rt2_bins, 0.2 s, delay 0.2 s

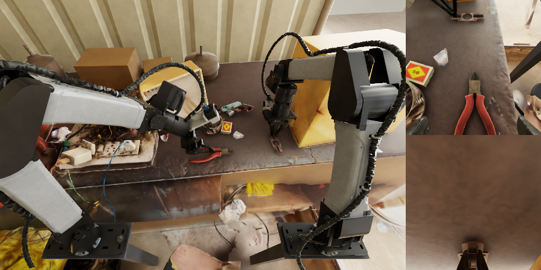R 356 -267 22, -23 -2 -97, 11 -99 -1, 8. L 278 -12 89, 7 -78 -62, -99 -10 1, 87. Camera -79 4 557, 62 0 -78, 0 -100 0

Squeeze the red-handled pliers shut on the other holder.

0 128 128 128 128 129 128 173 128 128 128 128 128 128 15
